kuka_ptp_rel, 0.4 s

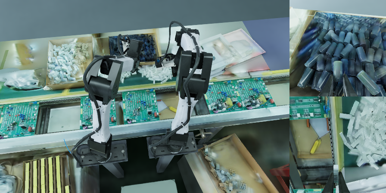R joints -14 109 86 -70 -7 -100, 337 -220 339, -1 13 -99, 100 -7 -2, 6. L joints -25 119 74 1 -28 -23, 509 11 319, 78 15 -60, 18 -98 -1, 15. Camera -202 3 1106, 49 -7 -87, -12 -99 1

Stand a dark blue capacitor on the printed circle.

R: GRIP(0.0)
L: PTP_REL {A1 0.69, A2 -5.97, A3 3.78, A4 -9.73, A5 0.69, A6 -0.65}
L: GRIP(0.0)
